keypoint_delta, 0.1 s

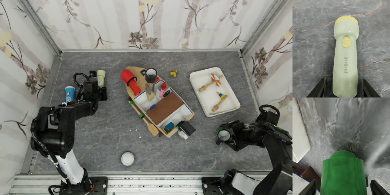R 364 809 214, -39 86 32, 32 45 -83, 78. L -257 838 468, -3 68 73, 100 2 2, 59. Camera 858, 0 89 45, 100 0 0

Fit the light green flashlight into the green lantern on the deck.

R502503503499498503501502496 L499499501508496502499498504
